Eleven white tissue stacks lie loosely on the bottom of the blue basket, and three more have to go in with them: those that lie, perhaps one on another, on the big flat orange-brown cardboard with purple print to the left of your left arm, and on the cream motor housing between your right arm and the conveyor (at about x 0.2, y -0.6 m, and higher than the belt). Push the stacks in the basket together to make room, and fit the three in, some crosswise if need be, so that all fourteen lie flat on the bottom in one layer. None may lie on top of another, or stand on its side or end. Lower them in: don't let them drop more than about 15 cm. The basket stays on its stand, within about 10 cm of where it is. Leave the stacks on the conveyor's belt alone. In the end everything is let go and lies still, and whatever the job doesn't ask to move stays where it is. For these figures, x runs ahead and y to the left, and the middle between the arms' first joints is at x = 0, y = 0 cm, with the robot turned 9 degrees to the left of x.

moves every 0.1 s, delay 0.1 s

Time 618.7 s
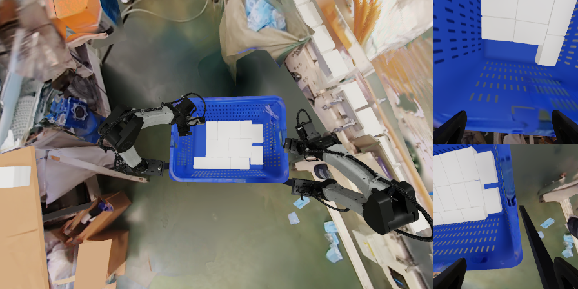C582 R580723271495600507599506486093 L442738307508600500513499401094

L460417551508471494500
L453419549508469494500
L445423544509467494500
L441425541511466494500
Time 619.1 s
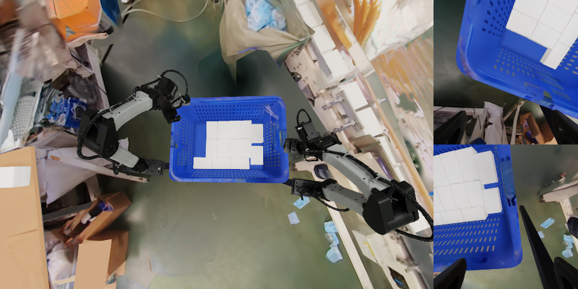C582 R580723271495600507599506486093 L427718321508600505542501409094

L436426532512466495500
L433425527514465496500
L431425518515465496500
L429424511515465497500
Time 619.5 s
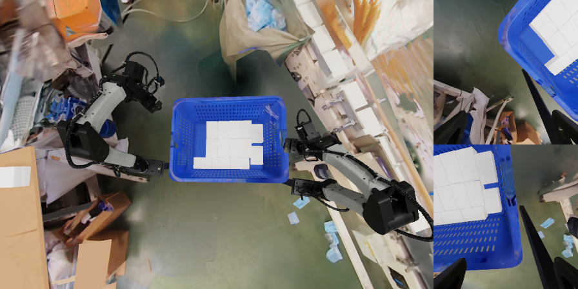C582 R580723271495600507599506486093 L405702328505599510572503431094

L428425501516465498500
L428425495516464499500
L428427486516463501500
L428428482517463502500
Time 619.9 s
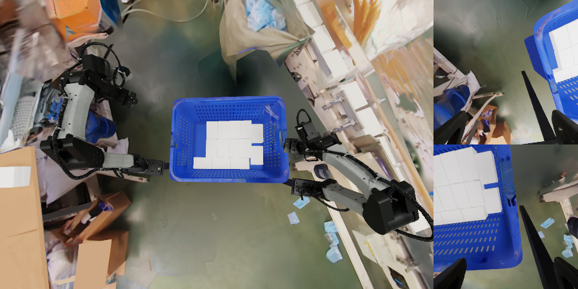C582 R580723271495600507599506486093 L380685327500599517593506463094

L428431476517462503500
L428432472518461504500
L427434469518460505500
L426436468518460507500
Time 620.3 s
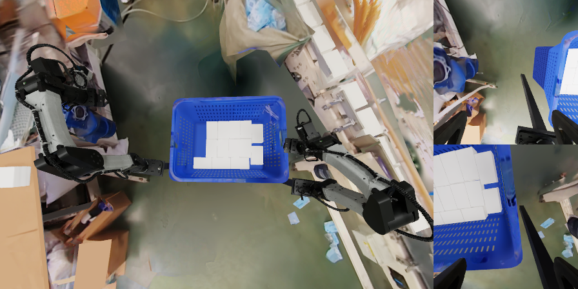C582 R580723271495600507599506486093 L356671317491597521600508505094

L425440466518460508500
L423445466517460509500
L421454466515461509500
L418461466514463509500
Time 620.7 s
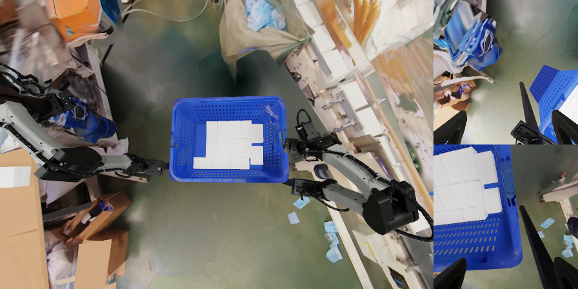C582 R580723271495600507599506486093 L332657303478595522587510547094

L418466463514465510500
L417466459514466512500
L420469455513467514500
L421470452512469515500
